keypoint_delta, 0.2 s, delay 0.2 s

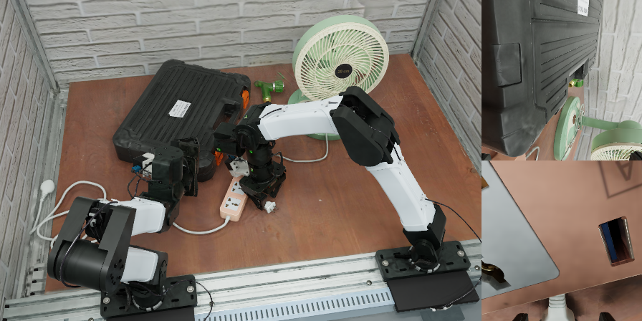R 65 969 676, 15 98 -12, 66 -1 75, 42. L -115 876 732, 21 38 90, 8 -93 37, 89. Camera 993, 0 77 64, 100 0 0

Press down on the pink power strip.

R499509499498500495505499502 L499508496501511500499507492
